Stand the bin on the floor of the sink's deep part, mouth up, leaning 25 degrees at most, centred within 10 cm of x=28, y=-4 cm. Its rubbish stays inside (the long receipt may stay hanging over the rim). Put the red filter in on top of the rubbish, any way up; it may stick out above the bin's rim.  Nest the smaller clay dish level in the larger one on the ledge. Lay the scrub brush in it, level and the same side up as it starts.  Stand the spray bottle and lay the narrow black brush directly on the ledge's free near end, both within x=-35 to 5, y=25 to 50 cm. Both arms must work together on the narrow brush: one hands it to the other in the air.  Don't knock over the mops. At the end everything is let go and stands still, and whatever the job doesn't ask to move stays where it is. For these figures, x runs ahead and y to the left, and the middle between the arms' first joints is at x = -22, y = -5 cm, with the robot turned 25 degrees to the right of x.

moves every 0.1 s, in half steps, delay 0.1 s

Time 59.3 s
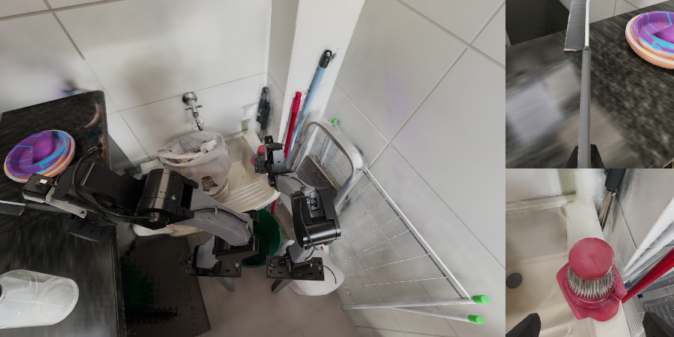C558 R513709396481563575598504521082 L406615294412547507509501600006

L498558477497486483496
L503552481497488487496
L502536483496490494496
L498524486496492498496
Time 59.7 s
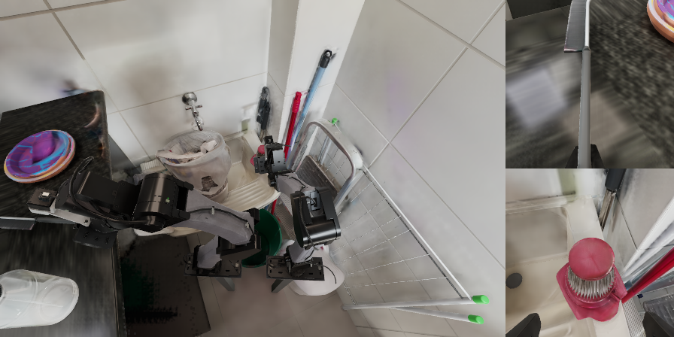C558 R513709396481563575598504521082 L407623291416554503505501600006

L493522487498494499496
L490526488497494496496
L492524489497494496496
L492518489499494497496
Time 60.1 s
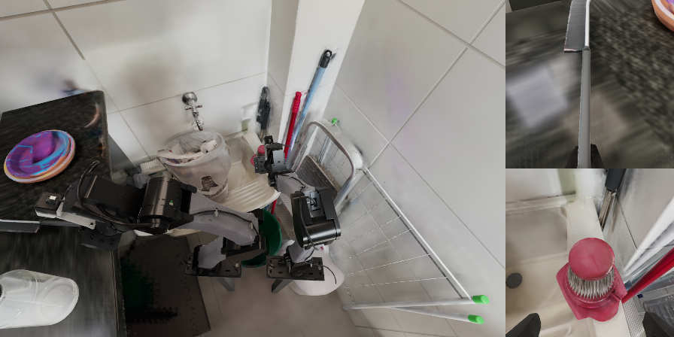C558 R513709396481563575598504521082 L407626291416554502504502600006

L494512490499494497496
L494510490499494497496
L494510490497494496496
L494510490497494496496
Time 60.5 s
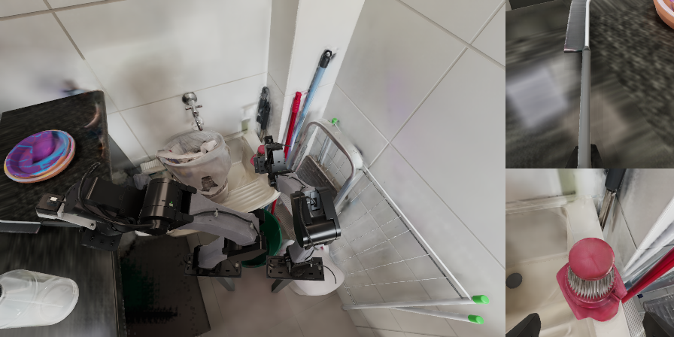C558 R513709396481563575598504521082 L407626291416554502504501600006

L496512489497494496496
L496510491
L496508494
L499504497
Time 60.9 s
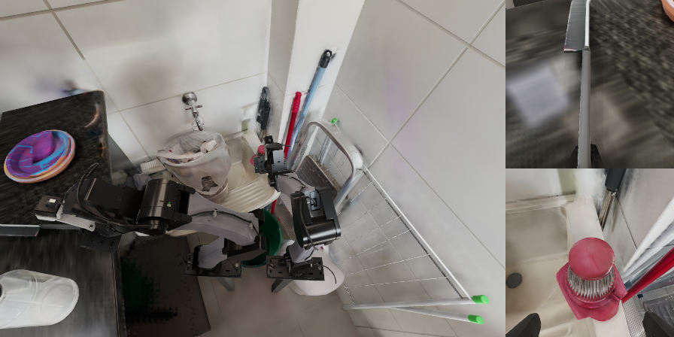C558 R513709396481563575598504521082 L406627290416554500502502600006

L499504497
hold
hold
L501504503
L501504503
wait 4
L502504501501502498523
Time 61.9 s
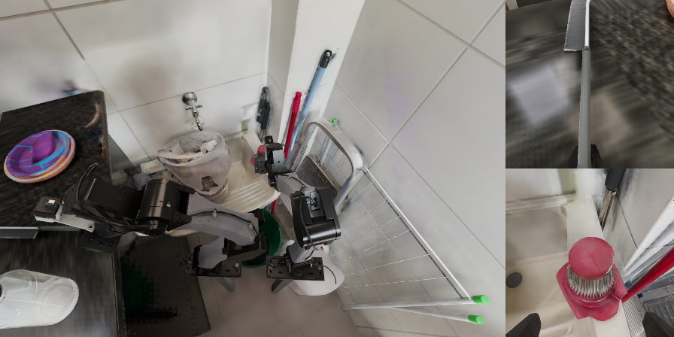C558 R513709396481563575598504521082 L406627289416554499500503600006

L502504501501502498523
L502504501501502498517
L504504502
L504504502
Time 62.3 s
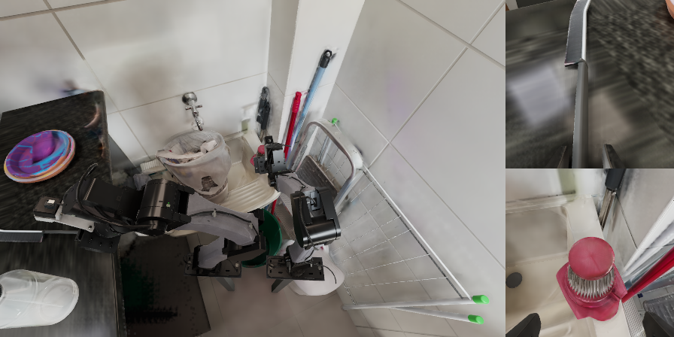C558 R513709396481563575598504521082 L406627289416554499500503600028

L502504501
L511488501
L517474502
L526458502
